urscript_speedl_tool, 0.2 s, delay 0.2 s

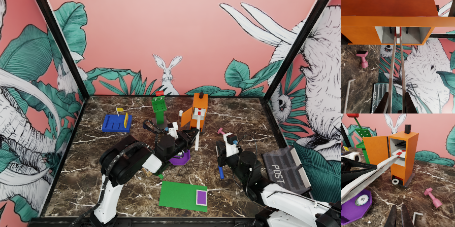R 223 723 432, -37 23 90, 93 0 38, 8. L 129 734 496, 78 -1 62, -1 -100 1, 21. Camera 887, 1 77 64, 100 -2 0

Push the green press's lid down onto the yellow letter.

speedl(in_tool([0.000, 0.000, 0.000, 0.00, 0.00, 0.00]), a=5) # right
rq_move(232) # right
speedl(in_tool([0.000, 0.003, -0.001, 0.00, 0.00, 0.00]), a=5) # left
rq_move(231) # left
